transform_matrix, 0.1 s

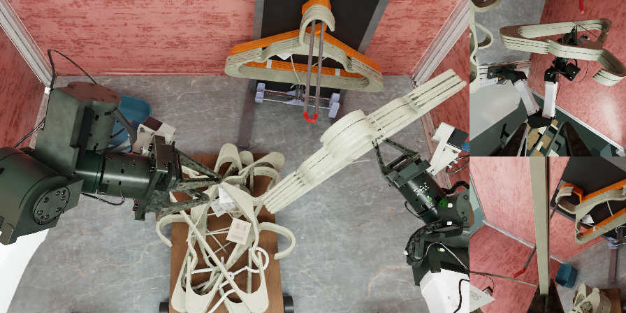R 333 -258 336, 84 54 11, 33 -34 -88, 4. L 201 43 436, 3 -88 -46, 36 -42 83, 39. Camera 10 7 913, 45 -1 -89, -1 -100 1
right matrix: 0.437 0.332 0.836 0.333 -0.773 -0.337 0.538 -0.258 0.460 -0.881 0.110 0.336; gripper: 0.004
left matrix: 0.932 0.362 0.033 0.201 0.195 -0.423 -0.885 0.043 -0.306 0.831 -0.465 0.436; gripper: 0.039

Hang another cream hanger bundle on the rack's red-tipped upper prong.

right matrix: 0.315 0.305 0.899 0.340 -0.863 -0.303 0.405 -0.291 0.396 -0.903 0.168 0.335; gripper: 0.000
left matrix: 0.888 0.455 0.067 0.198 0.336 -0.542 -0.770 0.056 -0.314 0.707 -0.634 0.386; gripper: 0.040
